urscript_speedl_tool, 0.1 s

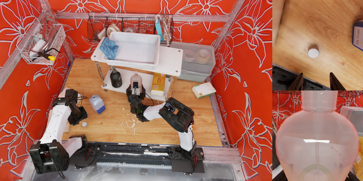R -2 785 548, 3 9 100, 100 -2 -3, 73. L -334 840 335, 0 100 6, 82 -4 57, 43. Camera 932, 0 84 55, 100 0 0

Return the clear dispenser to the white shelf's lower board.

speedl(in_tool([-0.027, 0.011, 0.086, -0.06, 0.01, 0.07]), a=5) # right
rq_move(170) # right
speedl(in_tool([-0.022, -0.013, 0.024, 0.05, -0.09, 0.00]), a=5) # left
rq_move(136) # left
